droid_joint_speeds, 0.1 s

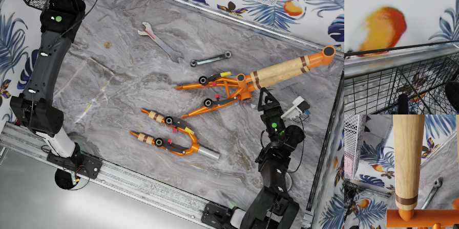R joints -7 89 36 46 -38 60, 425 -256 186, 85 51 -12, 12 -41 -90, 86. L joints 7 102 107 -18 -50 -22, 475 493 409, 52 84 -16, 85 -49 20, 11. Camera 15 -73 1181, 23 8 -97, 35 -94 0

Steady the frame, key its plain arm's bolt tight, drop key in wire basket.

[0.00, 0.00, 0.00, 0.01, 0.00, 0.00, 0.09, 0.00, -0.01, -0.02, -0.01, 0.00, -0.01, 1.00]
